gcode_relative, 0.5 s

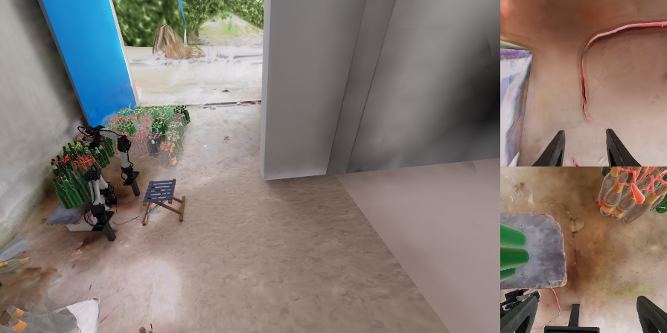R 276 -324 527, 48 0 -88, 1 -100 1, 94. L 105 -32 76, 6 -14 -99, -94 -35 -1, 41. Camera -1187 1599 1693, 0 -82 -58, -100 0 0

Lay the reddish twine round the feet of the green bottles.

T2 G91 G1 X-1.1 Y6.7 Z-38.7 A3.8 B1.4 C0.1 S29.5
